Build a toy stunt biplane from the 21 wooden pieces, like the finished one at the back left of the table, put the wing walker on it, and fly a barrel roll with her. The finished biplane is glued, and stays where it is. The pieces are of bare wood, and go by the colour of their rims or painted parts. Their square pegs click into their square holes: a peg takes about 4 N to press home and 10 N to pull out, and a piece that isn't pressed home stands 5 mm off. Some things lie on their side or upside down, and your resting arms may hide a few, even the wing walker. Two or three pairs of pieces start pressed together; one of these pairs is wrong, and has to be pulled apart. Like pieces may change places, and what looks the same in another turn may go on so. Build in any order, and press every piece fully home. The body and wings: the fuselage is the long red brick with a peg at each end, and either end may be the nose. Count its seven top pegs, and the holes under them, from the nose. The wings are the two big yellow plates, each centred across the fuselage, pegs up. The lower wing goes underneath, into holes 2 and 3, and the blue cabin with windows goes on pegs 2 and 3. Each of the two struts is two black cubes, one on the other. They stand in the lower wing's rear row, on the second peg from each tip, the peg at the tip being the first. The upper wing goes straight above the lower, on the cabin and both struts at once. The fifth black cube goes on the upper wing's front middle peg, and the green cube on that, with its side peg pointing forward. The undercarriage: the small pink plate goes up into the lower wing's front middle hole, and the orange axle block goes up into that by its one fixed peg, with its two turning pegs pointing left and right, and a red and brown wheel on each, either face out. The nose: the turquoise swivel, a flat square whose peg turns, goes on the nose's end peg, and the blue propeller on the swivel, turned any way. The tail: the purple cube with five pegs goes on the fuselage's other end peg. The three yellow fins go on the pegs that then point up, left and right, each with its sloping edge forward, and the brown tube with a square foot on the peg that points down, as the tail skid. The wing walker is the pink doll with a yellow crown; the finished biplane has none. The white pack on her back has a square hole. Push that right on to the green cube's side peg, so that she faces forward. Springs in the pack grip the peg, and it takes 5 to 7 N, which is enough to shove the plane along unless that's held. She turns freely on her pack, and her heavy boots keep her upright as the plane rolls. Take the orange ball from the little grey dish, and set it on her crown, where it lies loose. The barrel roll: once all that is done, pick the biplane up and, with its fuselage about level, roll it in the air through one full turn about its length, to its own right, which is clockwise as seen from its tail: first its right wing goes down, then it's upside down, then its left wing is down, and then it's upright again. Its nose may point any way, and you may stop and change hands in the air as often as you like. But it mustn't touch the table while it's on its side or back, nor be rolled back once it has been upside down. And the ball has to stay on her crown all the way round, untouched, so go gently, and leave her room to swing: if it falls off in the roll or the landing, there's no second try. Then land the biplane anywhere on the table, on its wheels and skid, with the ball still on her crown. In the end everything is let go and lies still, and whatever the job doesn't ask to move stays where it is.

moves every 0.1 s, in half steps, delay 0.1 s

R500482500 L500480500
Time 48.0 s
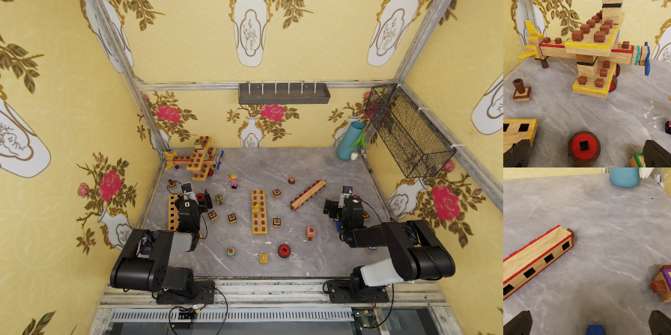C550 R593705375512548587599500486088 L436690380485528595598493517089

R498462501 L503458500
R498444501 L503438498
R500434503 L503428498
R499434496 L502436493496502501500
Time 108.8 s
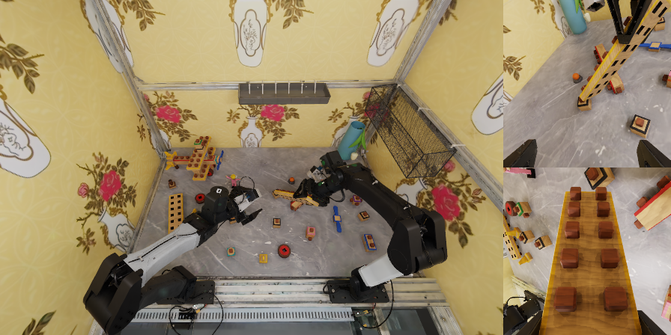C550 R545679361442581511580559493063 L502670358574538555543535417079

R501502502528470496490
R498502504527470499490
R495500504527470499490
R495502504526470500490
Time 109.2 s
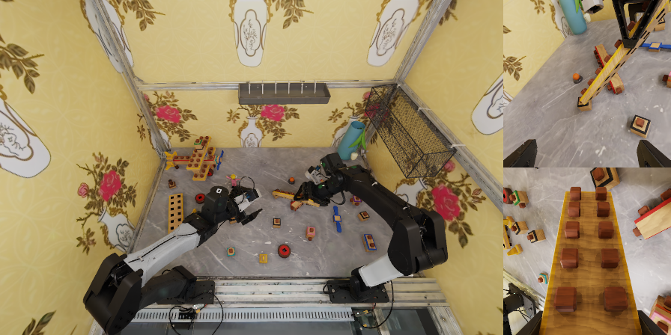C550 R546681361442580511581558508063 L502670358574538555543535417079

R490500503525468503490
R486500501524468504490
R482500499523468507490
R479502499520468509490
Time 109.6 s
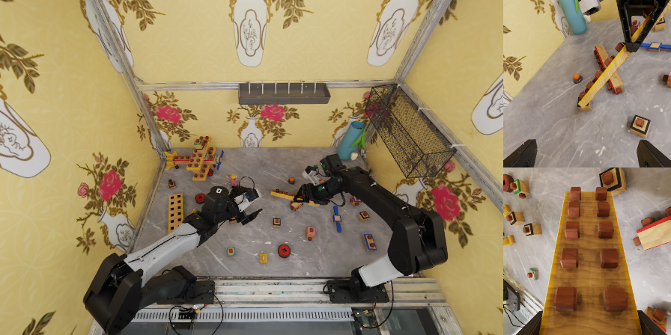C550 R546683362441580512580556523063 L502670358574538555543535417079

R475502497519466511490
R472502500519466511490
R470506498517466512490
R469510496517466512490
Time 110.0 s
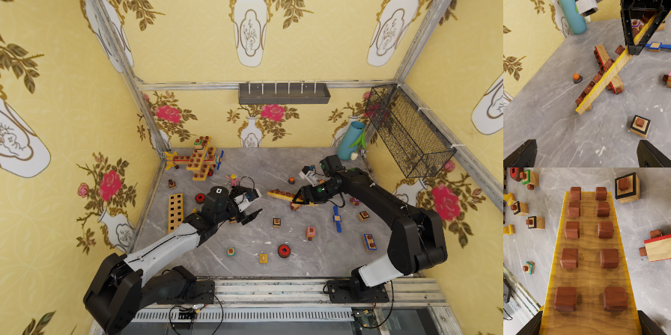C550 R544683362438578511575555537063 L502670358574538555543535417079

R468508495517466515490 L487494490
R465506494515466516490 L474490480
R462504494516466518490 L460480473500502503500
R461504493516466518490 L454478465495504507500
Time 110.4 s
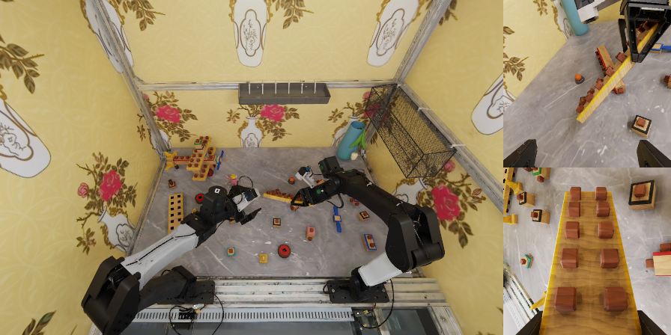C550 R542685363434574509568554550063 L499666357574535557545536418079

R459504489515466519490 L469498474484512518500
R459502489515466519490 L485510484472520530500
R457502488515466522490 L494520492463526534510
R459500487515466522490 L493532488458528533510
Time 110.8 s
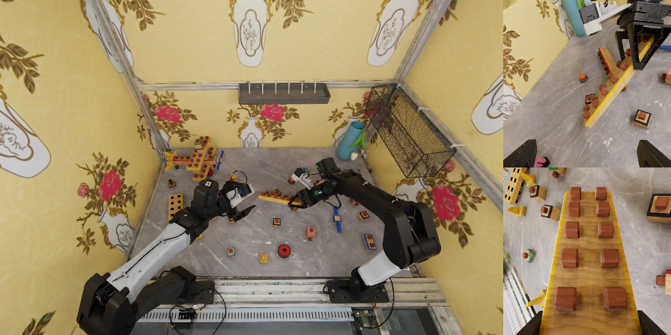C550 R539686362430571506560554560063 L495661357574542553540536416081

R458500485515466522490 L490536477454532532505
R458498485516468523490 L488534469451534528500
R456498483514468524490 L488532466449534522500
R456498483514468524490 L487532462445534518500
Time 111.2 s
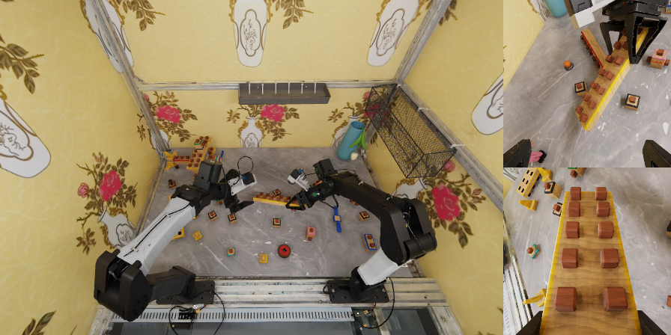C550 R535687362424565502547552571063 L495660362572561534524525406088

R456498483513468526490 L485538458443534512500
R458496482513468526490 L485538458442534507500
R460496481513468526490 L485542458440532499500
R458494479514468527490 L486542460439530494500
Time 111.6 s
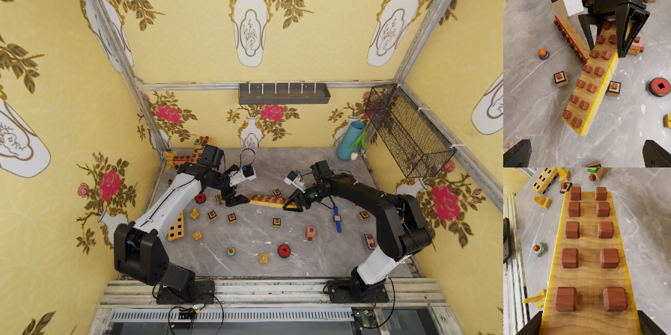C550 R532688361420560498537551578063 L493663363571569514512507401088

R459494477512470528490 L487544464439526487500
R459492477511470530490 L490544467440522482500
R460492475511470530490 L490542472442518475500
R461492477511470530490 L490540475441514470500
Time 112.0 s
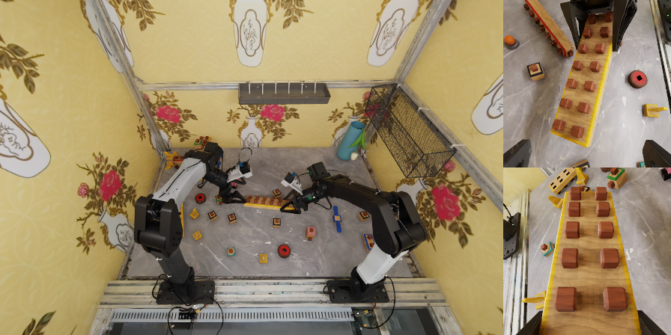C550 R528689360416554493524548585063 L491671366574567490502484401088

R468490479509476524490 L492532481447508468500
R475488481505482519490 L496524482452504469500
R482486484502486516490 L501512482459500471500
R486488486500488513490 L504496479467500478500
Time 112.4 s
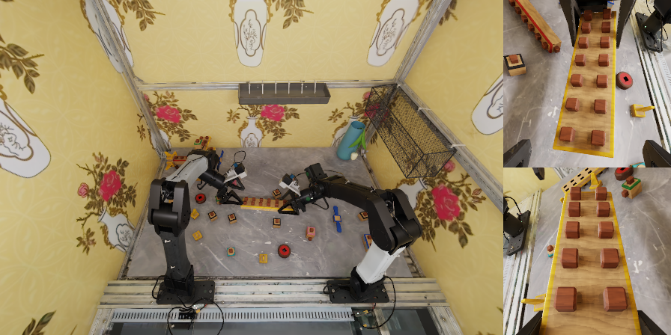C550 R525689360413549489514544588063 L489681368581554475495464407088

R486490486497490512490 L512490473474500483500
R486490486497490512490 L516488469477500487500
R486490486496492511490 L520492467477498490500
R487492487496492511490 L520498467478498492500
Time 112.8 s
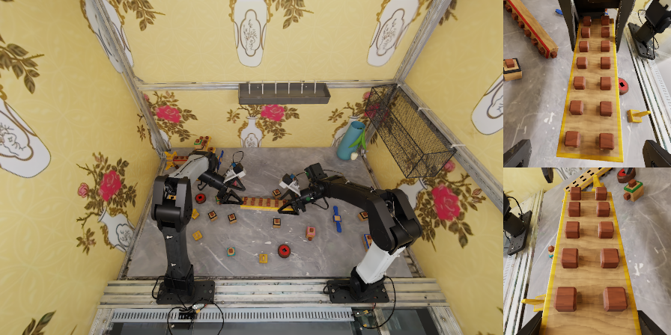C550 R525688359413548489513544589063 L489681368583549474493462408088

R490494487497492510490 L521502463478498495500
R493496491498494507490 L523502464479500496500
R495496494 L520496467481500495500
R498496497 L514492469481498495500
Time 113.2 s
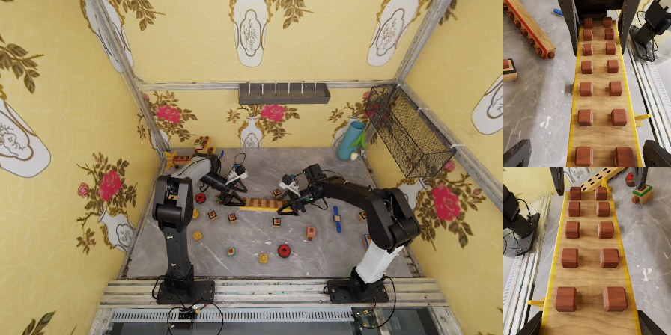C550 R523688358411544485508546589063 L492683367583548472493460408088

L508490468481498495500
L505490468481498495500
L506486469481498495500
L505486468481498495500
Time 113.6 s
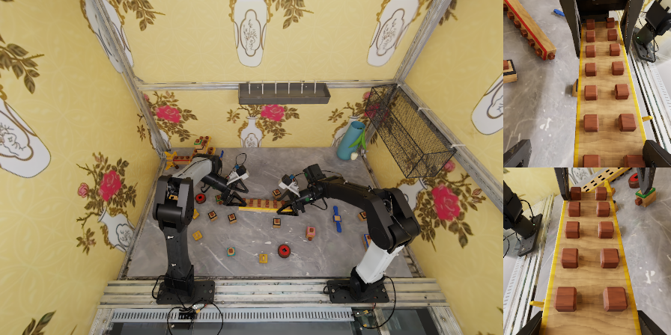C550 R523687358411543485507546589063 L492683367583548473493460408088

L505486468482500496500
L503486472485500497500
L503486478489500499500
L500488484492500499500
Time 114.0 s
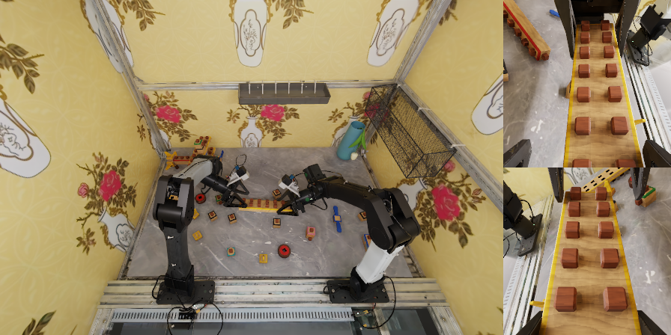C550 R523687358411543485507546589063 L493682364584545470492455411088

L499494493
hold
hold
hold
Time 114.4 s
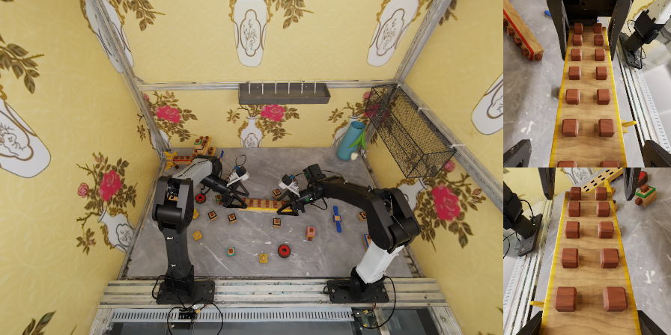C550 R523687358411543485507546589063 L493681363584544469493452412088

L500502503
L500502503
L500502503
L500502503
L500502503
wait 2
L512504499
L523506494500500503500
L533512490
L536518487
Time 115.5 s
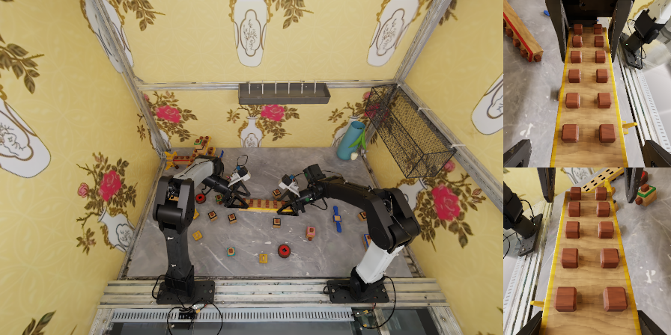C550 R523687358411543485507546588063 L495682363584544468492452412088

L522512493
L519510498
L518508501
L520510497
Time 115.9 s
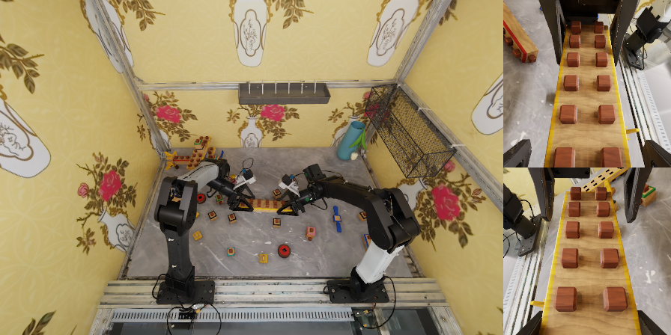C550 R523687358411543485507546589063 L499684361583545468493451413088

L519506495
L518506496
L515504496
L512500499
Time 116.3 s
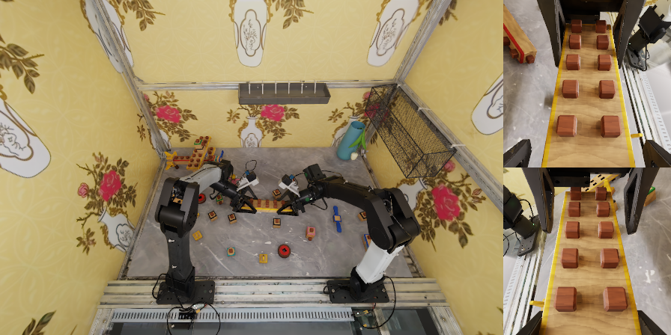C550 R523687358411543485507546589063 L502686360583545468493451413088

L505496503503496498500
L499492508505496496500
L497492505503498498494
L497492502503498498494
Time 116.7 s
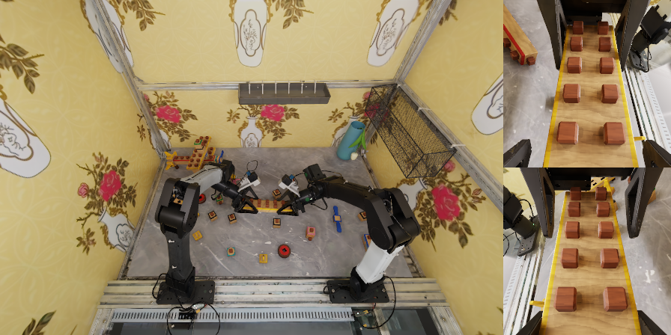C550 R523687358411543485507546589063 L503686360583546468493452413087

L498494501503498498460
L497494500503498498460
L498494501503498498460
L498494501503498498460
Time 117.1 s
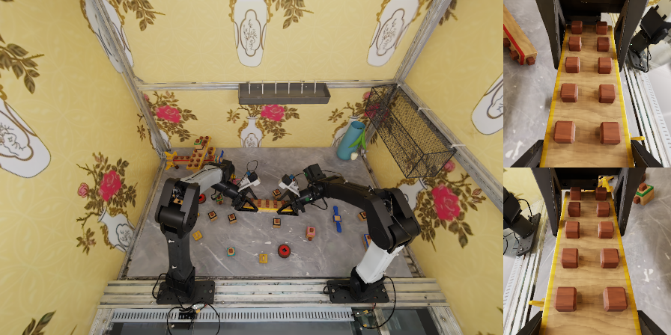C550 R523688358411544485508546589063 L503686360583546468493452413063

L498494501503500498460
L498494501503500498460
L498494501
L498494501
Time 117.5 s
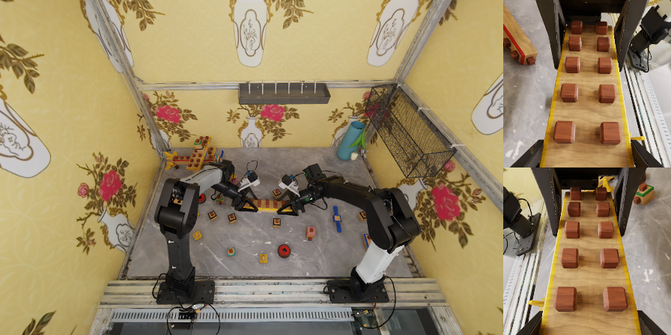C550 R523687358411544485508545589063 L503686360583546469494452412063

L500496500
hold
L500496500
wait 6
R500500500500500500517 L501498502
R500500500500500500517 L501500502500500500490
R500500500500500500516
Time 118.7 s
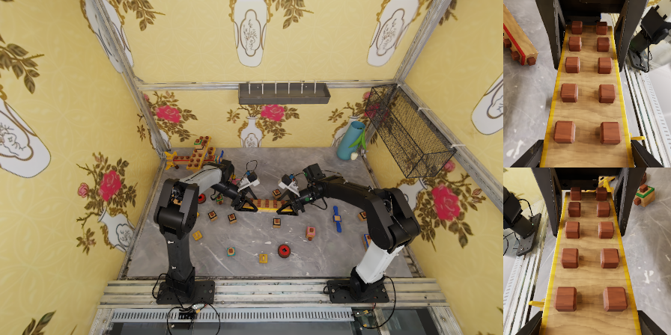C550 R523687358411543485507546589078 L503686360584545469492455411063

R502504503
R519496508 L500506500494496502490
R534488514 L500506500492496503490
R546474520 L500506500492496503490
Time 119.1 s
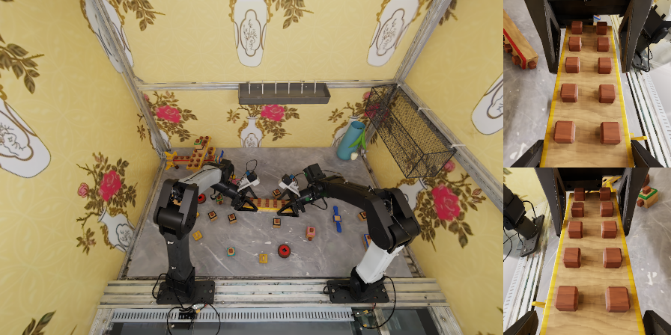C550 R524686358411543485507546588079 L503685360584545470492455411063

R549464520 L499504498495498504490
R526452520497498500500 L499504498
R504444518493496501500 L499504498
R488442520490496500500 L499504498
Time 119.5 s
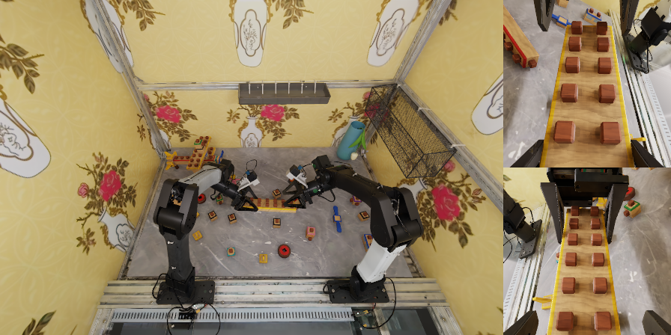C550 R529675364410542488508542590079 L503685360584545470493453412063

R482442519487498500500 L499504498
R480444516484498500500 L499504498
R477444513483498498500 L499504498
R476440511482498499500 L499504498
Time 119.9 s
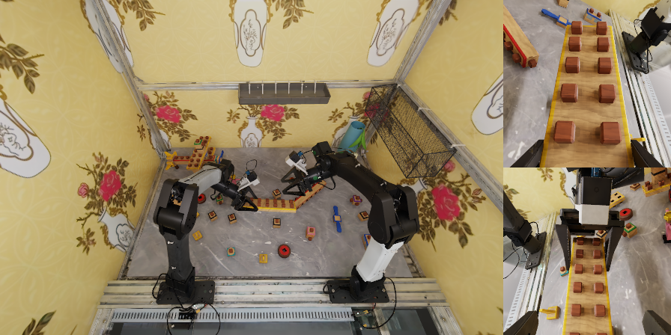C550 R526662369409540488506541591079 L503685360584545470494453412063

R475440507482498499500 L500504500
R475440504480498501500
R483438501479500499500
R489438499479502499500
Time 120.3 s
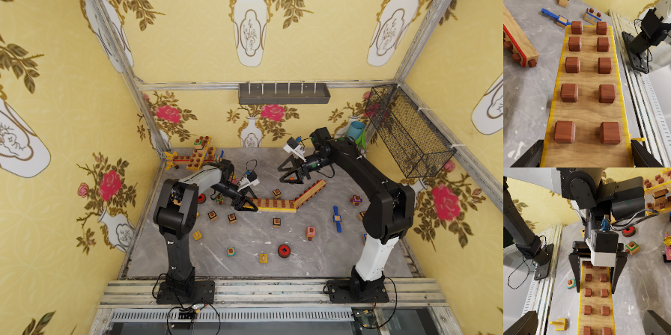C550 R523649372408537487504542591079 L503685360584545470494453412063

R493440498479504499500
R514446502479510499500
R535454508478516497500
R550462514479520496500
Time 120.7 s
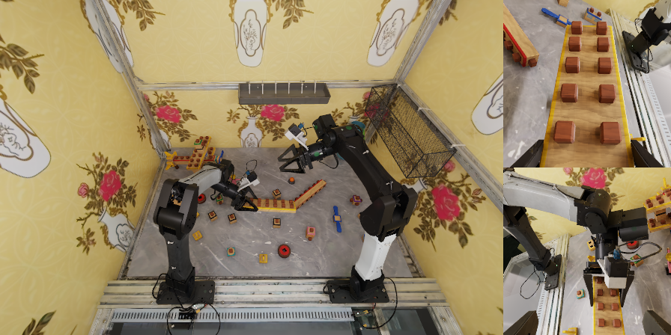C550 R523635372407535488505544590079 L503686360584546470494453412063

R571480523481524495500
R581496522481528495500
R585508520481528495500
R587514513485528494500
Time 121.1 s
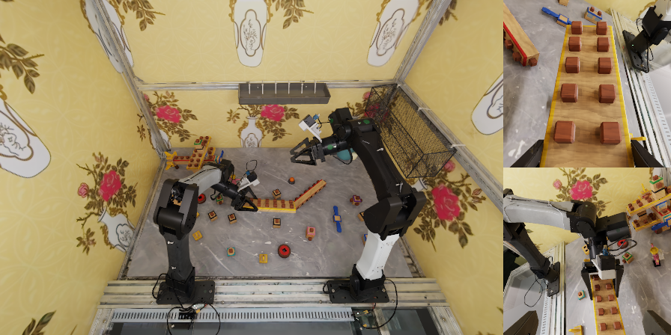C550 R536630376406534500518551584079 L503686360584546470494453412063

R586514506491526495500
R587518503493526495500
R585526501495526494500
R584534500497526492500
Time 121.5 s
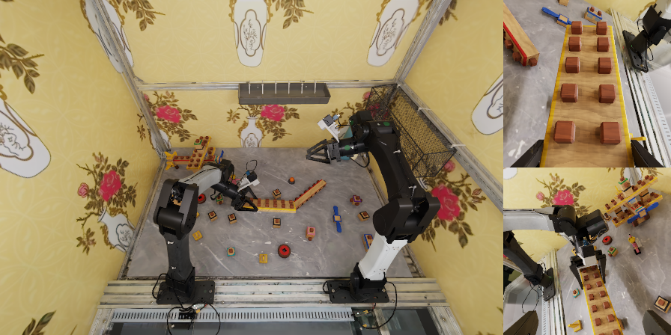C550 R550632378407535512531555577079 L503686360584546470494453412063

R584538500498524491500
R580546498501524489500
R576558496501522489500
R571566490501520489500
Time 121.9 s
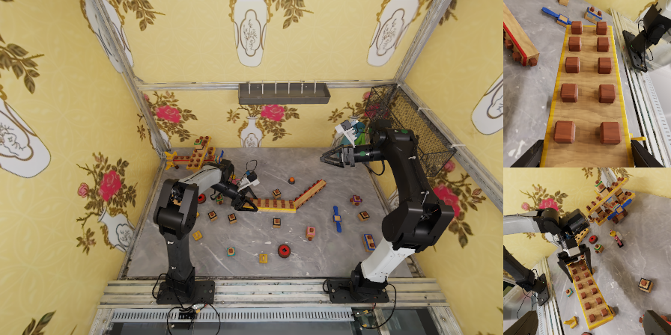C550 R563637376410536524542558570079 L503686360584546470494453412063

R551578488503514488500
R533588487503506488500
R519594485502502486500
R500592487503494488500
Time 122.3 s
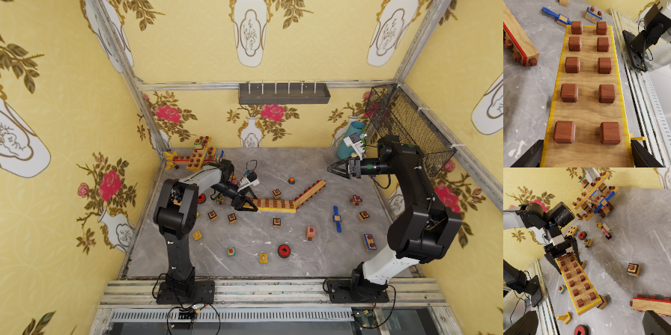C550 R568648373411537528546560565079 L503686360584546470494453412063

R483590485503488488500
R471588482504484489500
R476564489505486491500
R469562484505484491500
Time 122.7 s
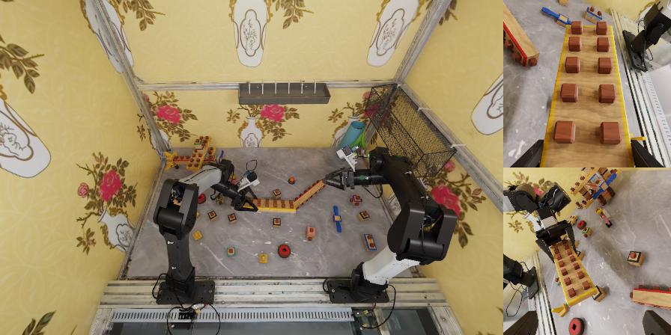C550 R565659370410537523543561566079 L503686360584546470494453412063

R462562481505482491500
R452572474501478492500
R451570473499478493500
R457564478501478494500
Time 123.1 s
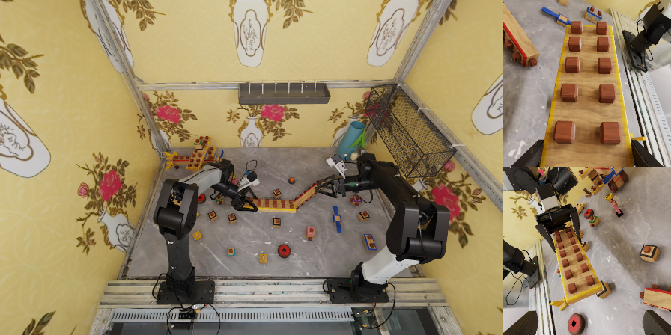C550 R557667366408538513535561571079 L503686360584546470494453412063

R464562480501482494500
R467560480499484496500
R480544488499488496500 L504500492504500515490
R492530496501494494500 L510500484506500531490
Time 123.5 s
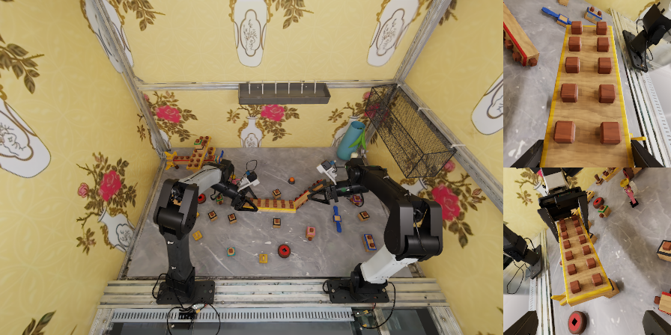C550 R552672363408538506530560574079 L503686360583546470494453412063

R498524501499496496500 L513488487511496543490
R500520500 L514468492519492546490
R500522497498498494500 L508442507523484545490
R502522499496498495500 L500432513523476548490
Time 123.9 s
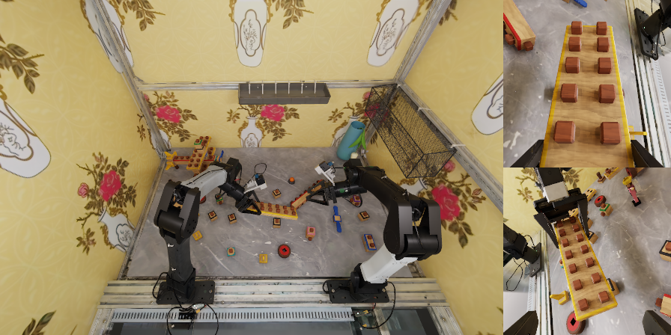C550 R551673363407538506529559575079 L506687357573562471502456410063

R502520499496498495500 L496436514520470548490
R500520497496498495500 L490444510519466546490
R500516497 L485460510519460544490
R500510497 L481470515522456541490
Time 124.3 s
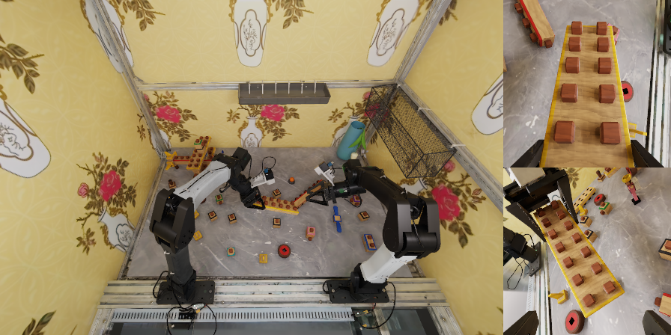C550 R551674363408538505529559575079 L507678358558581486521469407063

R500508497 L481480520527454537490
R502506499 L481484528530452532490
R500504497 L484488535535450526490
R499504498 L487492541539448520490
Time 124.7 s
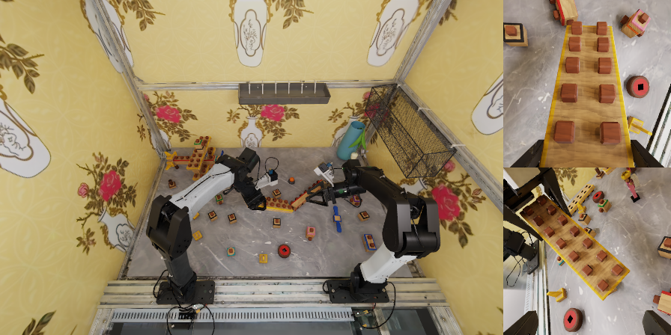C550 R552675363408539505529559575079 L506677358544590499539480410063

L489494544542446515490
L493490549544444511490
L494484553548444503490
L496480557550444499490
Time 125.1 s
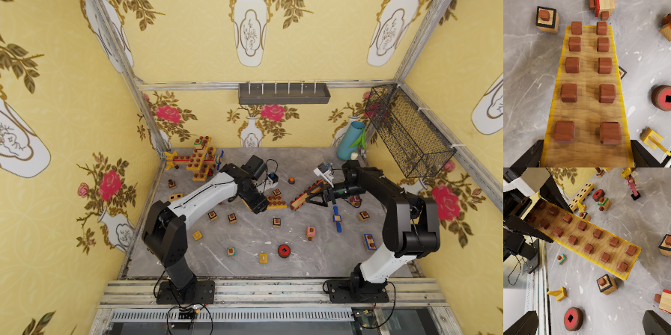C550 R551675363408540504529559575079 L505681360529593520559499419063

L499478557552442492490
L502476557554442488490
L503478556556444484490
L505476558557444478490
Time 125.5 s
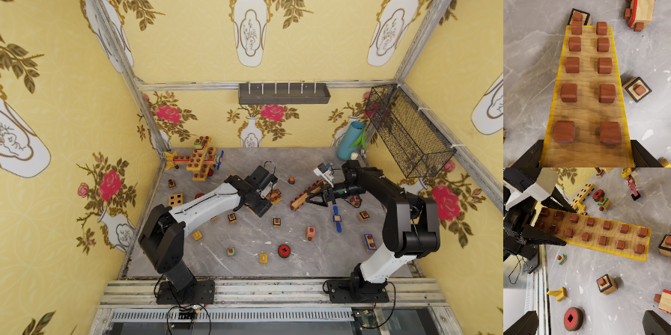C550 R551675363408540504529559575079 L505685362522590537572511431063

L506480556557444475490
L507482553558444470490
L506488549558444467490
L503496546558444464490
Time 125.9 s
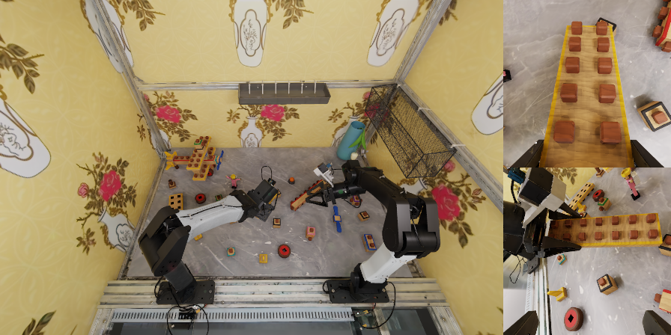C550 R551675363408540504529560575079 L506692364515580557585519451063

L497506538559444459490
L493518533558446457490
L482528519555446457490
L476526511552448453490
